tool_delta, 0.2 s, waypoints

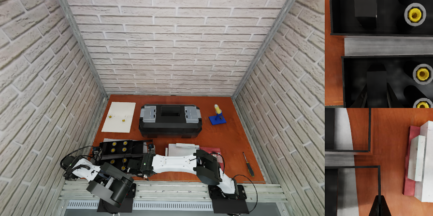R -42 834 253, 8 90 43, 99 -12 7, 3. L -352 848 235, 9 93 35, 99 -12 7, 23. Camera 895, 1 78 63, 100 -1 0

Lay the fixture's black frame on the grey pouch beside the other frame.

R499494511500506503497 L509496503501507504477
